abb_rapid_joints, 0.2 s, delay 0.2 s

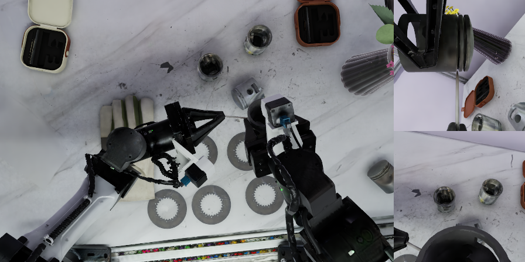R joints 36 71 67 -35 16 9, 323 -121 256, 75 23 -62, 32 -95 4, 57. L joints -33 102 46 54 37 63, 331 -41 207, 33 -95 -1, -45 -14 -88, 2. Camera 274 12 865, 5 -2 -100, -1 -100 2
T_ROB_R: MoveAbsJ [36.3,71.0,66.7,-34.6,15.7,9.2], vmax, fine, tool0;
T_ROB_R: g_MoveTo 57.0;
T_ROB_L: MoveAbsJ [-33.4,101.5,45.8,54.4,37.1,63.4], vmax, fine, tool0;
T_ROB_L: g_MoveTo 1.9;

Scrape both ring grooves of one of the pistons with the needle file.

T_ROB_R: MoveAbsJ [36.2,70.8,66.2,-33.3,16.5,8.8], vmax, fine, tool0;
T_ROB_R: g_MoveTo 16.5;
T_ROB_L: MoveAbsJ [-33.3,101.5,45.7,56.2,37.7,63.2], vmax, fine, tool0;
T_ROB_L: g_MoveTo 0.0;
